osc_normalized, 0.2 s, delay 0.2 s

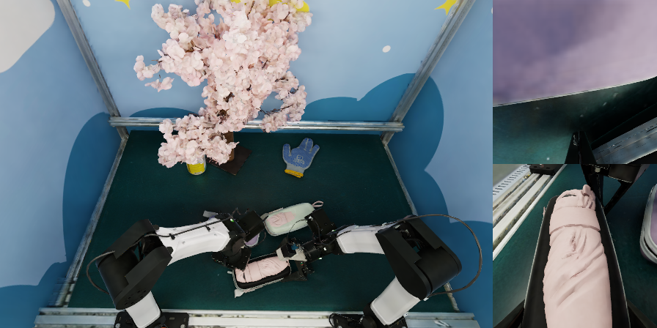R 166 -62 19, -23 81 -54, 96 27 -1, 81. L 172 83 18, 0 -5 -100, -36 -93 4, 0. Camera -113 63 885, 62 -2 -79, 0 -100 2

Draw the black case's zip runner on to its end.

[-0.011, -0.004, -0.005, -0.007, 0.006, 0.007, -0.58, -0.042, 0.002, -0.001, -0.009, -0.003, 0.222, 1.00]
